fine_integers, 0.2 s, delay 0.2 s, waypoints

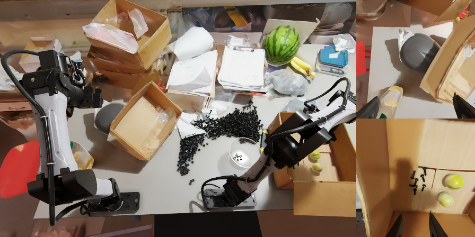R 162 -531 145, -1 1 -100, -7 -100 -1, 32. L 273 280 312, 48 2 -88, 3 -100 -1, 92. Camera -177 -34 865, 55 0 -83, -3 -100 -2
16236,-53085,14463,-31251,1147,211,3172,27270,27996,31158,-30287,-386,-7677,9180

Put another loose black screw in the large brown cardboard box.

16489,-53194,19097,-31433,1152,-87,3118,27282,27987,31171,-30286,-373,-7692,9180
